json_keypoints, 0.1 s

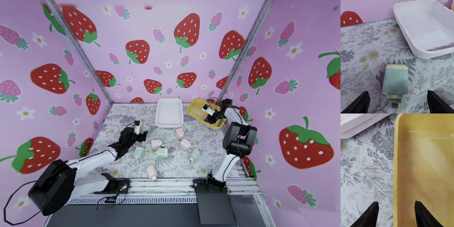R 450 -369 127, 42 37 -83, 75 -66 9, 50. L 338 157 123, 82 -25 -52, -30 -95 0, 80. Camera -53 -57 801, 64 0 -77, -1 -100 0
{"right": {"points": [400.1, -413.2, 226.7, 424.1, -345.4, 124.4, 476.9, -391.6, 130.5]}, "left": {"points": [239.9, 187.9, 185.5, 322.7, 109.8, 122.9, 352.7, 205.2, 123.3]}}

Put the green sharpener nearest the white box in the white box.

{"right": {"points": [400.1, -413.0, 226.5, 424.4, -345.4, 124.2, 476.8, -391.1, 130.2]}, "left": {"points": [245.7, 198.9, 191.0, 318.6, 109.3, 131.5, 362.1, 199.1, 133.4]}}
